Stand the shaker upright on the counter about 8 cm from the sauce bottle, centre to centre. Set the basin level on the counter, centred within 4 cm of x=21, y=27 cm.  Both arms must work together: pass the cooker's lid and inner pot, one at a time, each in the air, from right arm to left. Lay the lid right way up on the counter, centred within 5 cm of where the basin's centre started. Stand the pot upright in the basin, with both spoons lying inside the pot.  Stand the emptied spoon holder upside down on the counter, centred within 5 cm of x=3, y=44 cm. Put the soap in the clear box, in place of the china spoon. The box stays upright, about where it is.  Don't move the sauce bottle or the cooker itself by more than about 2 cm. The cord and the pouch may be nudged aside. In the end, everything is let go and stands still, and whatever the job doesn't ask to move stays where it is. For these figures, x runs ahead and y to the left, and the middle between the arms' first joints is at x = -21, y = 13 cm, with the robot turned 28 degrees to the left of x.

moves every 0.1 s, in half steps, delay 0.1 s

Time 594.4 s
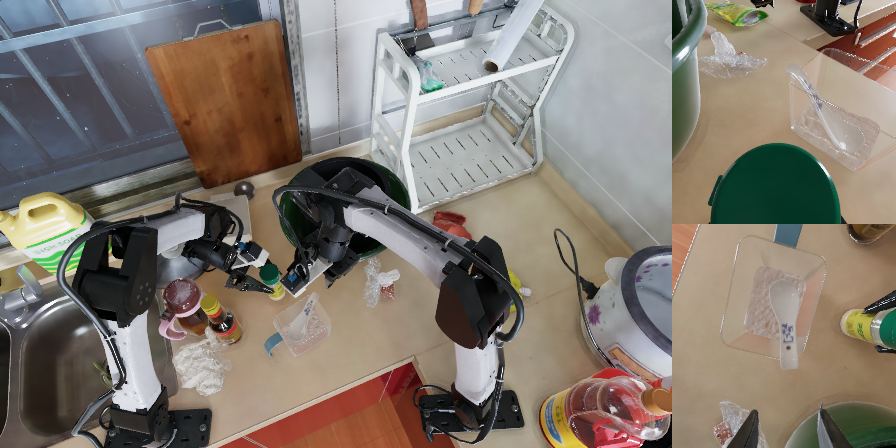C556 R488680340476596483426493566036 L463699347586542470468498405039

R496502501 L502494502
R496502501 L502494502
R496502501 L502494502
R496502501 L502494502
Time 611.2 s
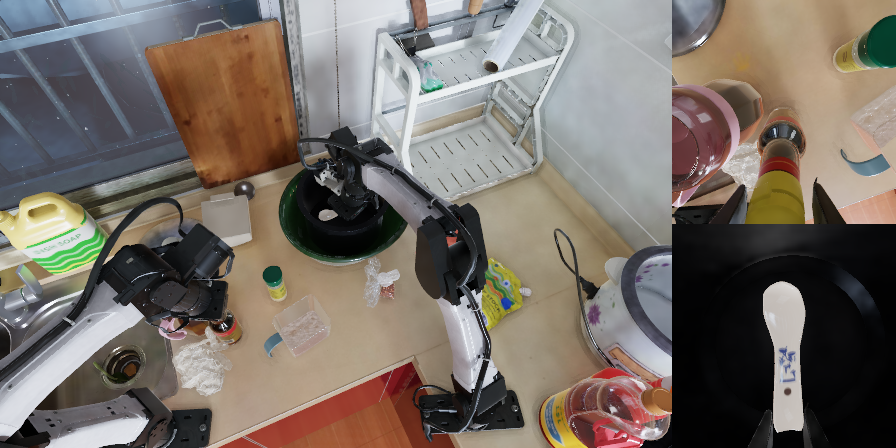C556 R502693391487597520568494573018 L437675324501597525600501495036

R505508505 L500498500500500500486
R505508505 L500500500500500500486
R507510505 L500500500500500500493
R506510503 L500500500500500500493
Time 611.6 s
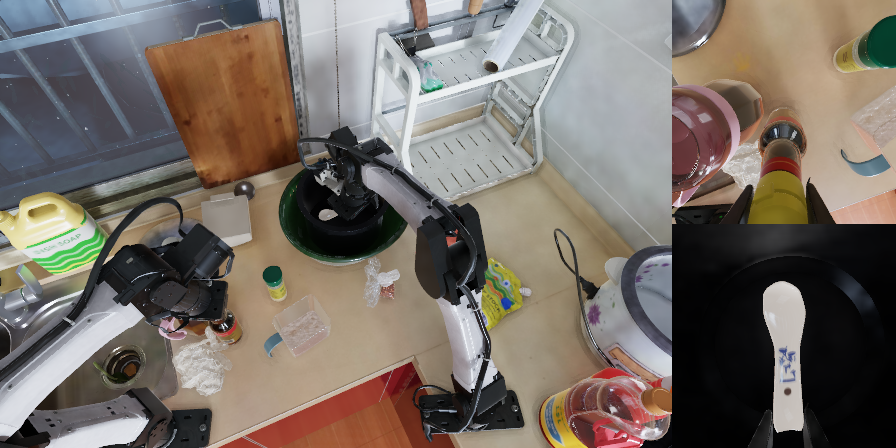C556 R502693391487597520568494573018 L437675324501597525600501495030

R506508503 L500500500500500500493
R506508503
R506508503
R506508503
R504508503
R504508503
R504508503
R504508503
R504508503
R504508503
R504506501
R502504502
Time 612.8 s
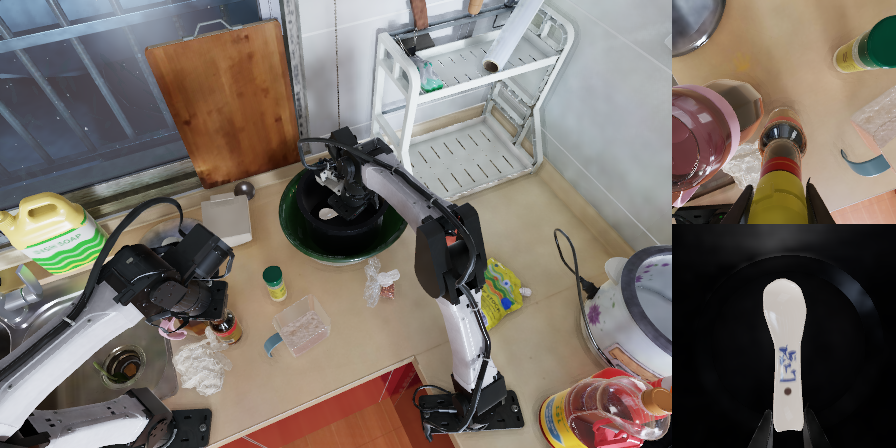C556 R503693391488597520569493573018 L437675324501597525600501495030

hold
hold
hold
hold
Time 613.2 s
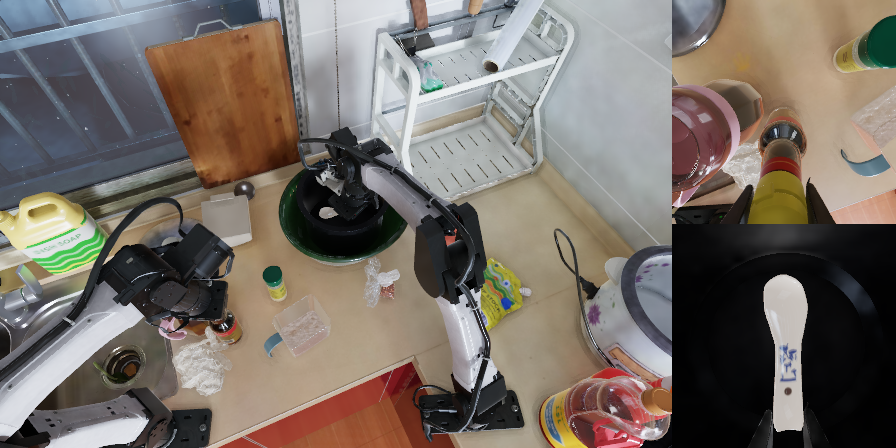C556 R503694392489597520569493572018 L437675324501597525600501495030

hold
R500500498500500500515 L506490501
R500500498500500500515 L512480502
R498496498500500502509 L519470506
R496488497 L525462509
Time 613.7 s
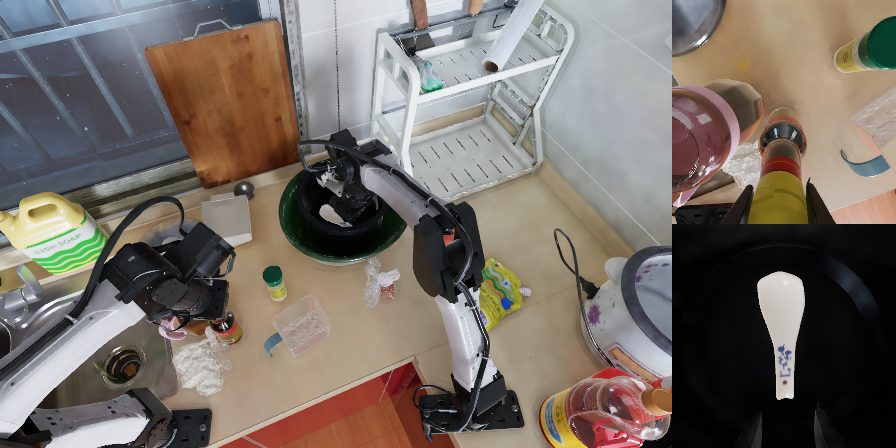C556 R504696392491598520569492572032 L437675324499597523600502496030

R494464497507498507500 L536460511505500495490
R492446497511498511500 L547458518509500495490
R492416497518498514500 L551462520509500495490
R491388495522498517500 L549468518509500495490
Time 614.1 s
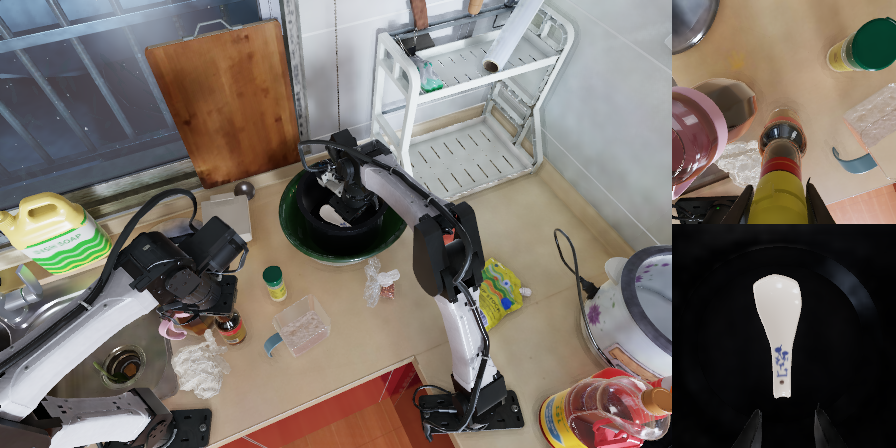C556 R504696392491597521569491572032 L443673325498598521600503495030

R491380493524498517500 L538472513509500495490
R495368493527500519500 L538472515509500495490
R499366490527502521500 L543470517509500495490
R499382490523504519500 L541470517509500495490
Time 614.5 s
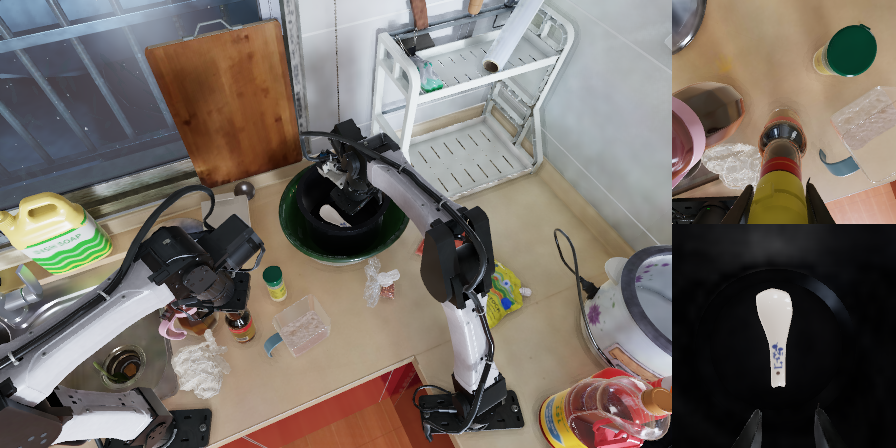C556 R504684393486595529570488571032 L447673327497598521600504495030

R519394477519518520500 L538478515509500493490
R538406467513532521500 L536484515511500492490
R555422458507544519505 L530492514511500492490
R561434456503548520505 L524498511509500495490
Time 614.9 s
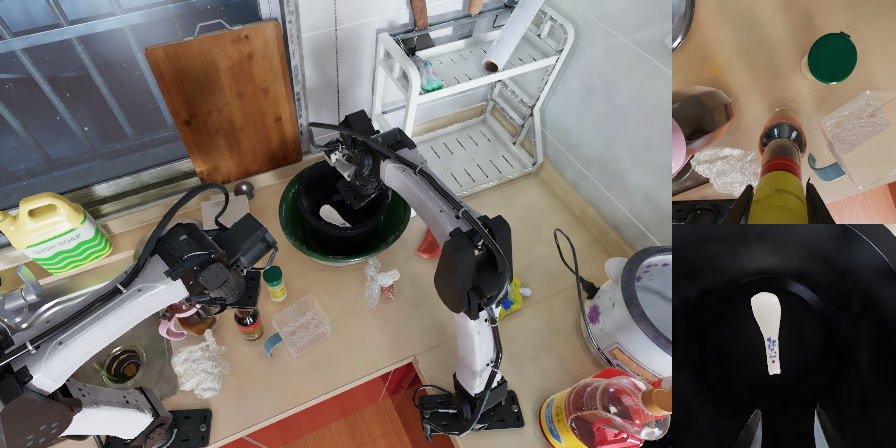C556 R508675391485593535577488563033 L451674328498598521600503496030

R560450454498552518505 L513502504508500497490
R560460452496552517500 L508506499
R558464450496552517500 L506502499
R558466450498552516500 L504500497
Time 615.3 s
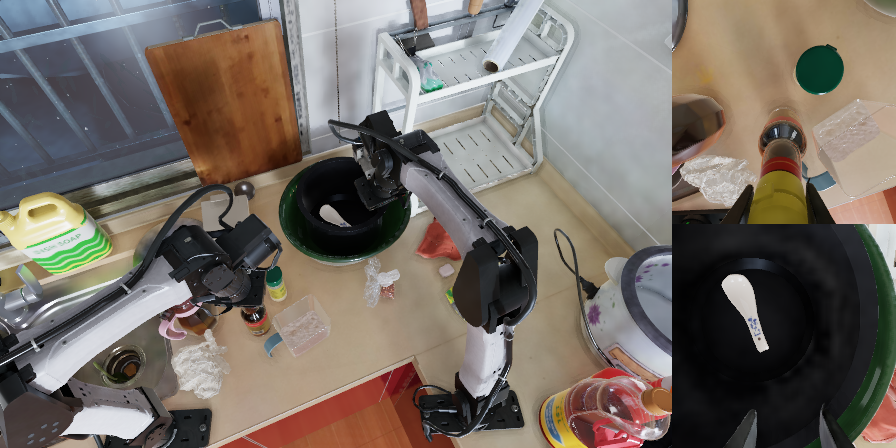C556 R520673385492593534592494538038 L453675330500597524600501497030

R556468450498554516500 L503500494
R556472450496554517500 L503500494
R554478453496554515500 L503500494
R553484455498554514500 L503500494
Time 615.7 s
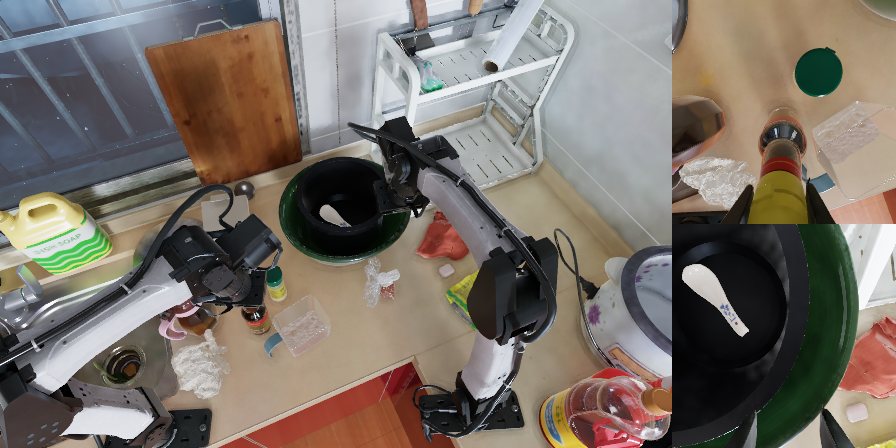C556 R530674380497595531599499512038 L453675330500597525600501497030

R551488455498552514500 L503500494
R549492455498554514500 L501500494
R547496456498554512500 L501500496
R545500456496554513500
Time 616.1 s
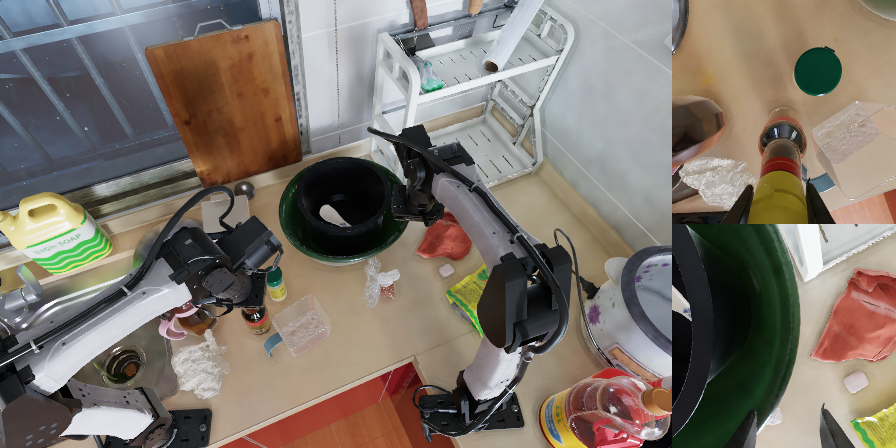C556 R538677375502596527599501488038 L453675329499597525600501496030

R545504458495552511500
R545506460497552510500
R541512460497552510500
R539514461497554510500
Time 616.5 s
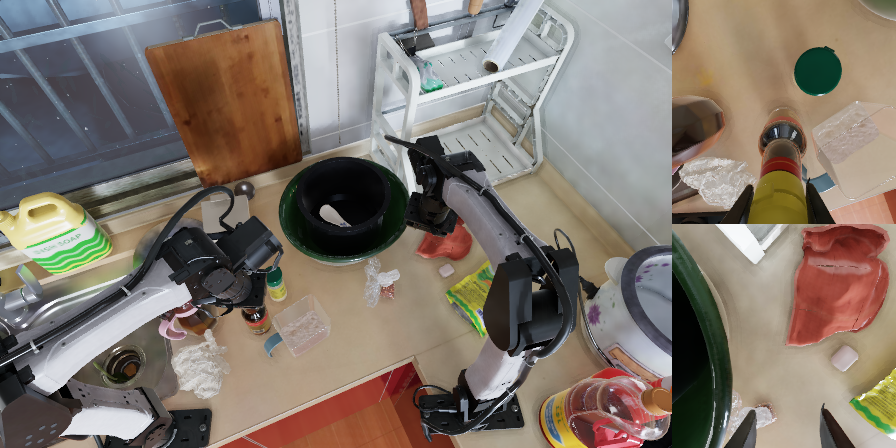C556 R546682370506598518592501461038 L453675329499597525600502496030

R536518465497554510500
R534520469499554510500
R529520474501550508500
R523518475501544508500
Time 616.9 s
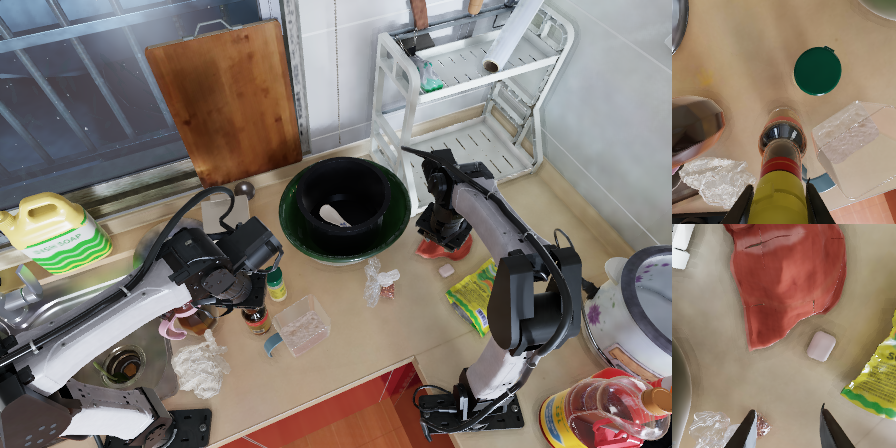C556 R555691365509599509576499435038 L453675329499597526600502496030

R516514480501536508500
R508504485503524508500
R502502488503520508500
R500504488503518508500
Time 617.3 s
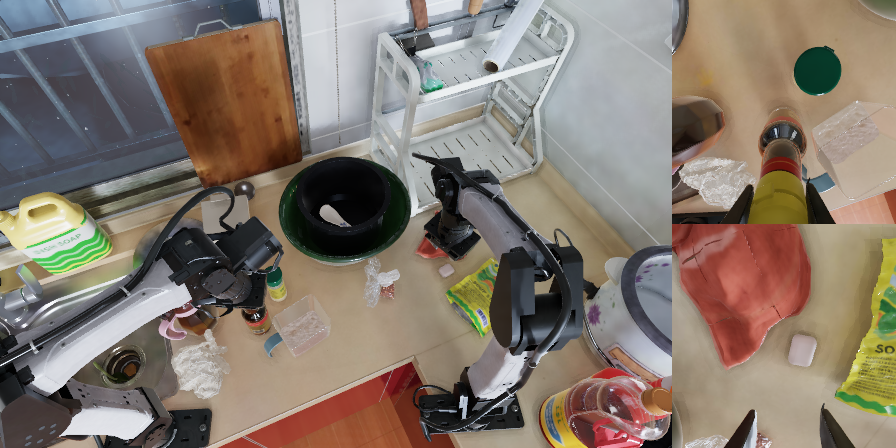C556 R558694363510599506566498425038 L453675329499597526600502496030

R500506488501518508500
R500506488501516508500
R498506488501514508500
R496510488499514508500
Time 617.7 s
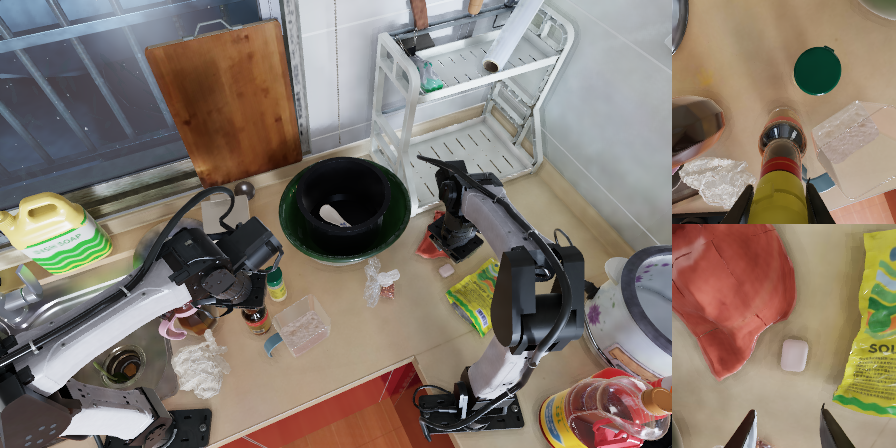C556 R561696362510599504559497419038 L453675329499597526600502496030

R496510488499514508500
R493506491501510508500
R491500491501506508500
R487496494503504508500
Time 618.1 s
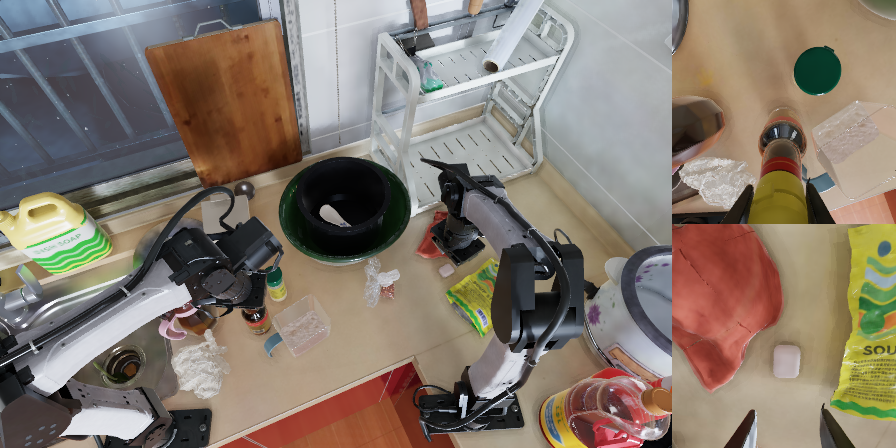C556 R562697361510599502554496416038 L453675329499597526600502496030

R487496494503502508500
R487496494503502508500
R487496494503500508500
R487496494503500508500
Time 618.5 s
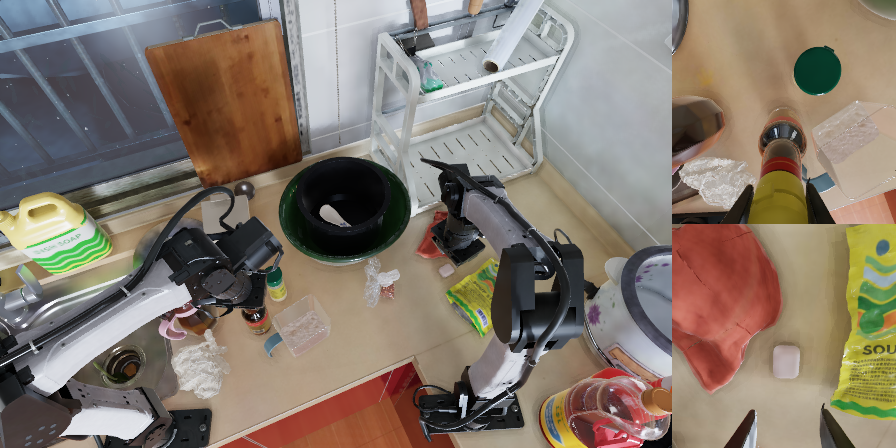C556 R562698361510599502554496416038 L453675329499597526600502496030

R487496494503500508500
R487496494503500508500
R487496494503500508500
R489492495503500506500
R492488499505500505500
R494488501
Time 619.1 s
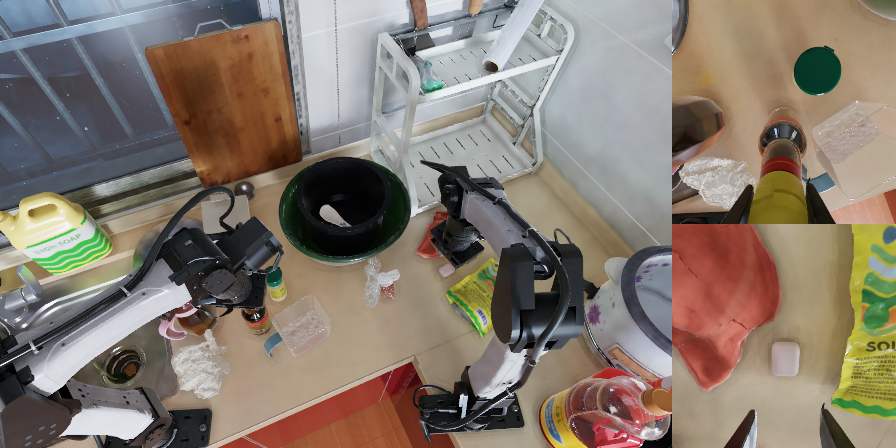C556 R561699360508600501554496416038 L453675329499597526600502496030

R496488501
R496488501
R498486500
R498486500
R500500502504502499500 L500500500500500500520
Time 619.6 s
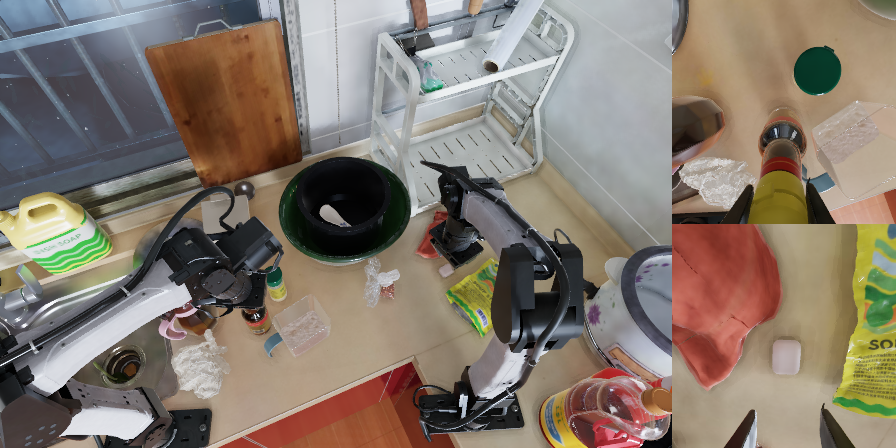C556 R560699360507600501554497416038 L453675329499597526600502496030

R504516503504504499500 L500500500500500500520
R508538503504508499500 L500498500500500500514
R512556500502510500500 L499496504
R512552496498508500500 L498472498
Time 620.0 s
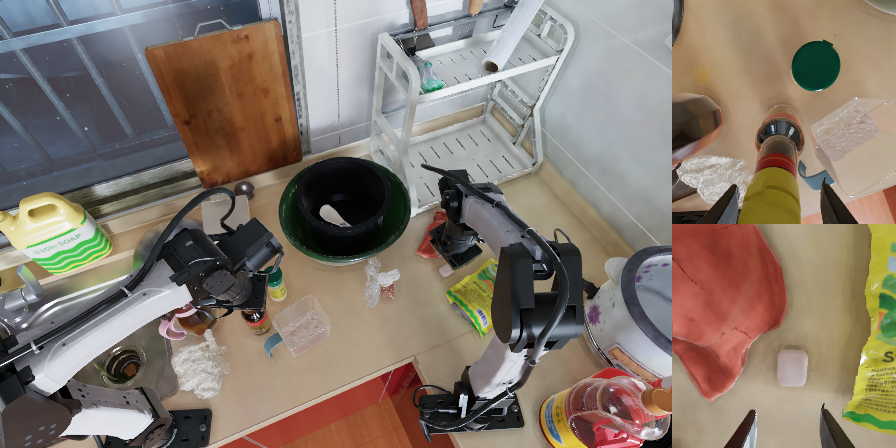C556 R561704362507600505551501414038 L453675328500597524600501496049

R507544493494506499500 L499448490
R505534495 L502434484506510501500
R504534497 L506432481510520501500
R504530497 L499458474511530507500
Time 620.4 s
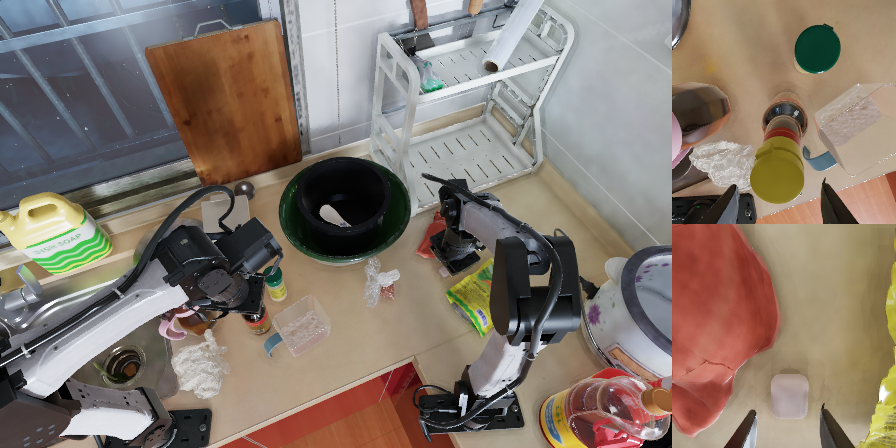C556 R562710362507600504549500413038 L452670323498598521599504491049

R503524496 L495476474515540508500
R503514496 L489492475516544512494
R501508496 L478508473513548521494
R502506498 L479512479511548523495
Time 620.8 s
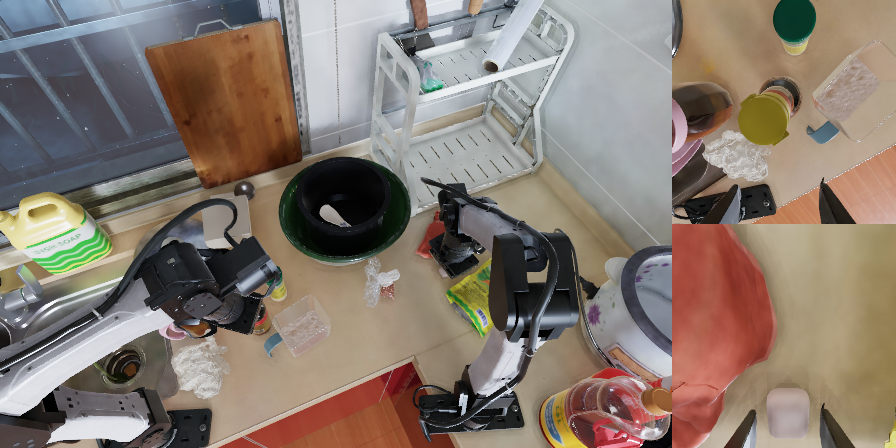C556 R562713362507600503549499413038 L452669316499597525595509470044

R502506498 L480512483511548523500
R502506498 L480512488513548522500
R502506498 L481510490513550522500
R502506498 L481510496513550522500
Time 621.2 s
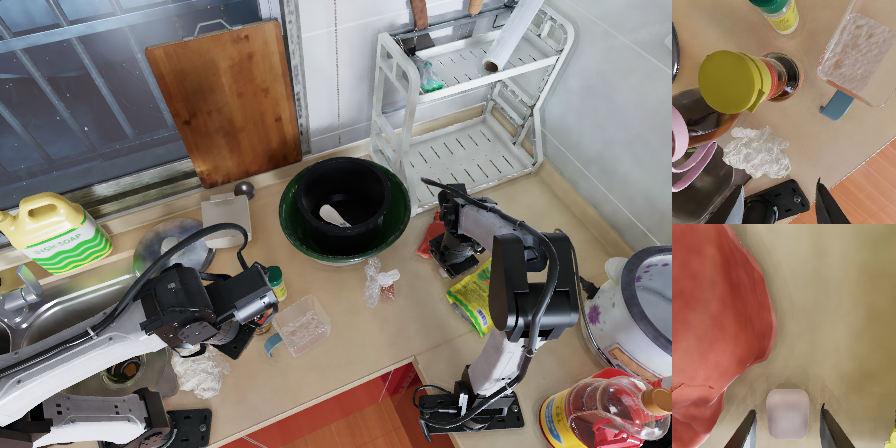C556 R562713362507600503549499413038 L449672311495596526585518450043

R502506498 L484508502513550522500
R502504498 L485510506513550522500
L485510508513550522500
L483508512511550525500
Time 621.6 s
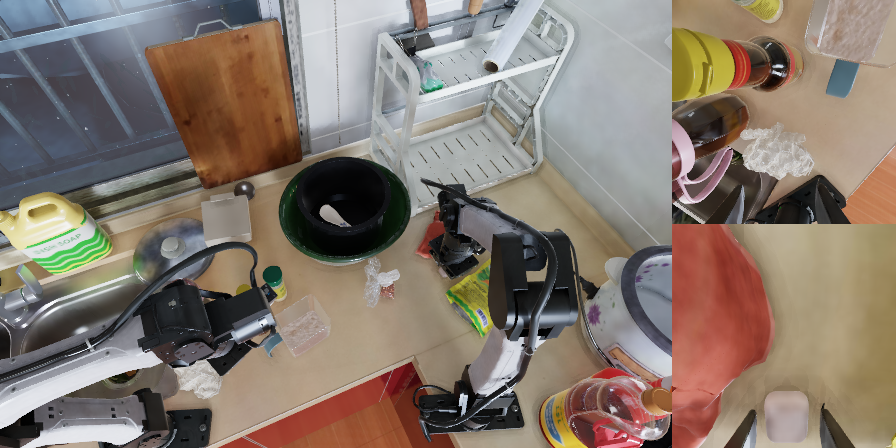C556 R562713361507600502549498413038 L446676309491595530567528431043

L482508516511550525500
L484508520511550525500
L483508522511552525500
L483506524511552525500
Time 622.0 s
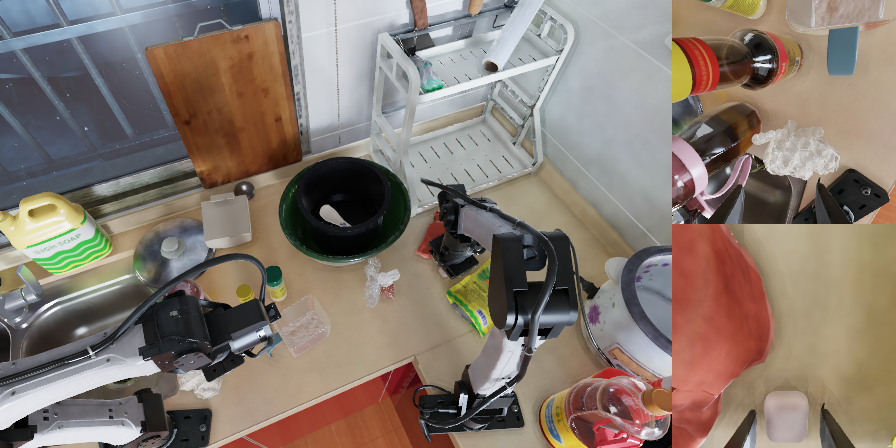C556 R562713361507600502549498413038 L443679309488593534542536417043

L481506525512552527500
L481506525510552527500
L481506525510552527500
L481506523510552527500
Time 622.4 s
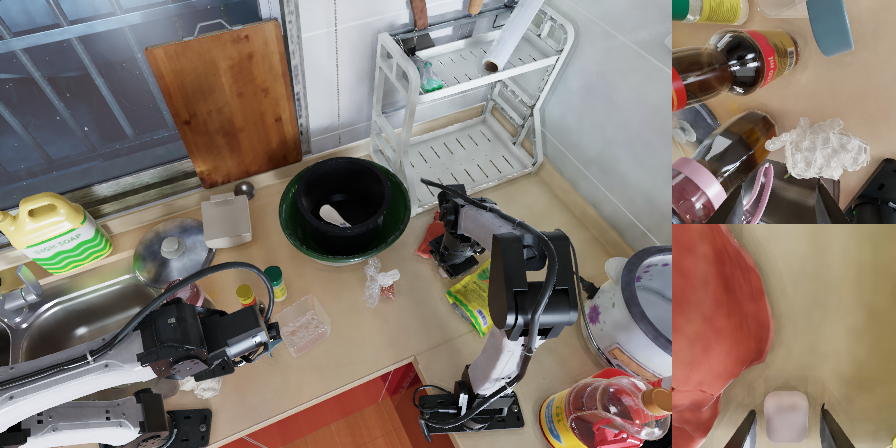C556 R562713361507600502549498413038 L441682310487591539514541410043

L481504521510550529500
L480504519510550529500
L482506518510550527500
L482506516510550527500
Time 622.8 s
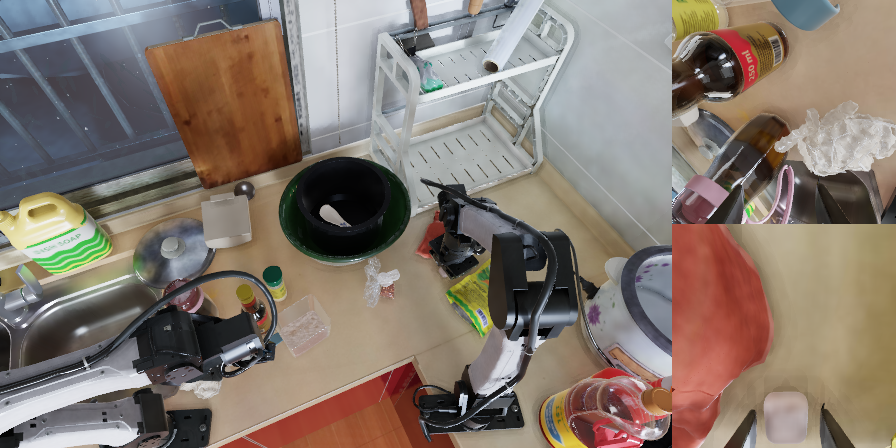C556 R563713361508600502549498413038 L437685311486589544487542410043

L482506514508550527500
L481506513508550527500
L483504510508552527500
L485504508508552527500
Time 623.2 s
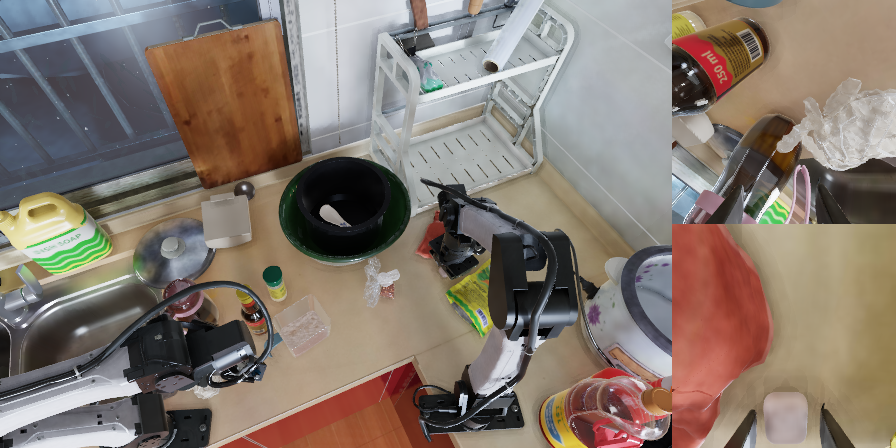C556 R563713361508600502549498413038 L434687311487587548461540417043

L487506506506552528500
L486506504505548526500
L488504504505544524500
L493500505507538519500
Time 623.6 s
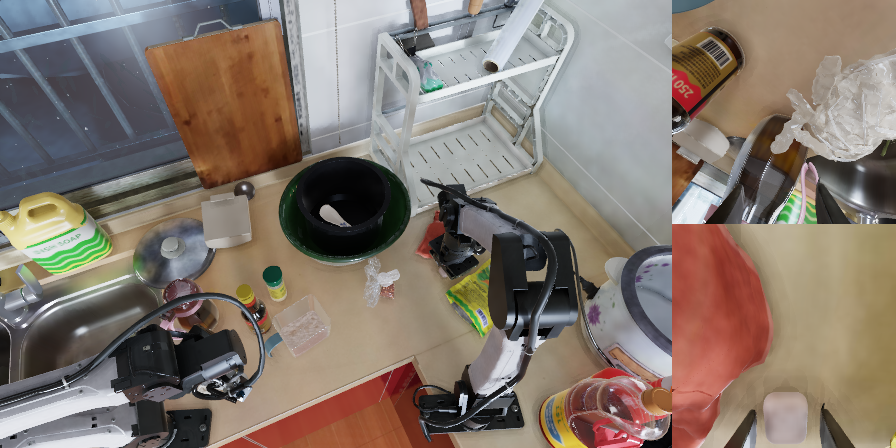C556 R563713361508600502549498413038 L431690310489586551438534429043

L493500505507536519500
L492502503507536519500
L492502503506534517500
L497498506506524513500
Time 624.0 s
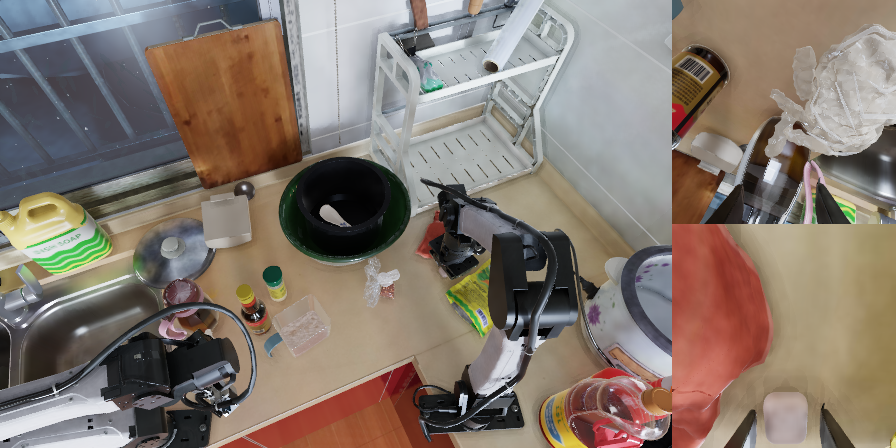C556 R563713361508600502549498413038 L430691309491585553424528442043

L499494508505514507500
L501494510505508505500
L501494510506504503500
L501494510506502501500
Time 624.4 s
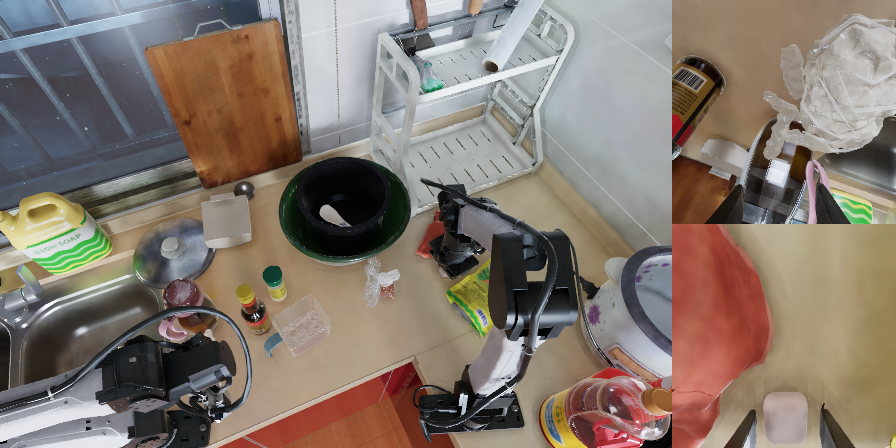C556 R563713361508600502549498413038 L429691309492584553420526446043

L501494510
L503492510
L501492510
L501492510
L501492510
L501494510
L501494510
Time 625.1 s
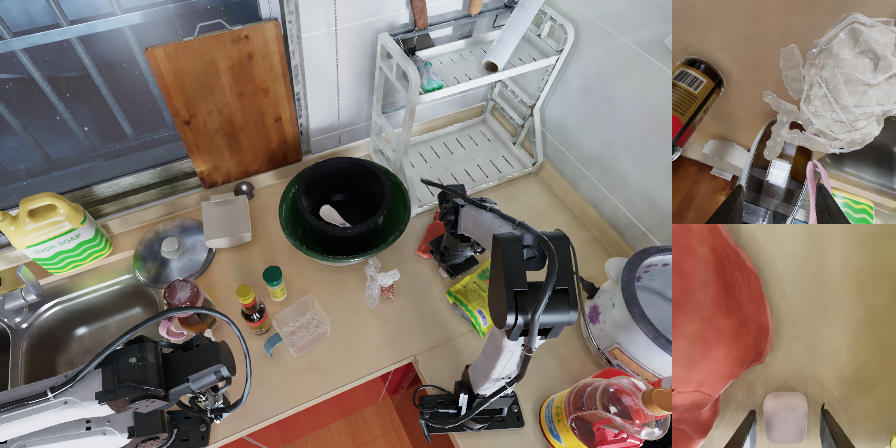C556 R563713361508600502549498413038 L429691309492584554419526447043

L501494508
L501494506
L501494506
L501494506
L501494506
L501496506
L501496506
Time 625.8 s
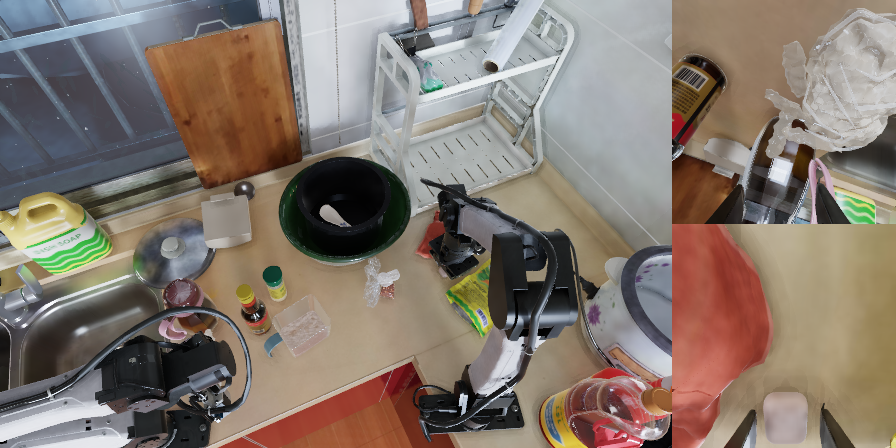C556 R563713361508600502549498413038 L429691310492583555419527448043

L503496504
L503496504
L503496504
L503496504
L502496502
L502496502
L503496504
L503496504
L502496502
L502496502
L500512516500500500494
L498528531500500500494
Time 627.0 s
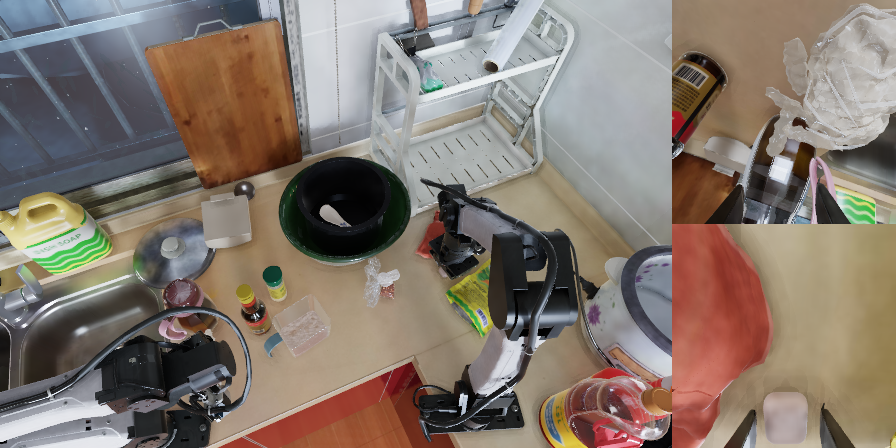C556 R563713361508600502549498413038 L430691311493583556419528448040

L493528523
L488530518495504507500
L494530517497504504500
L494532517497504504500
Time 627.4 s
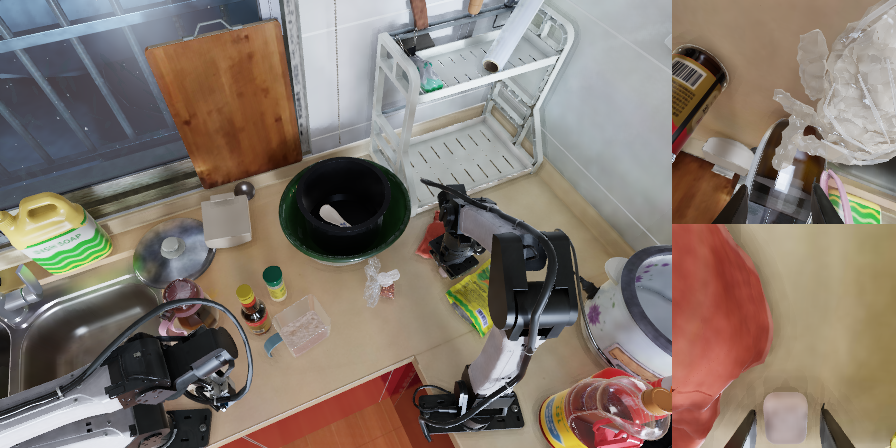C556 R563713361508600502549498413038 L430695315492582557420529447037

L494530513495504505500
L495526511494504503500
L495522507494504503500
L497522504494504503500
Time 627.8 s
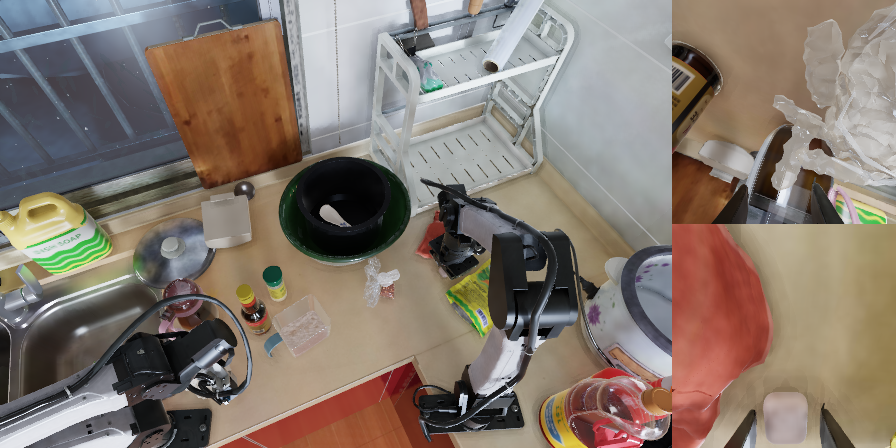C556 R563713361508600502549498413038 L429699318493581557420529448037

L497522506494502501500
L497522506494502501500
L496520503494502503500
L496518499492502503500
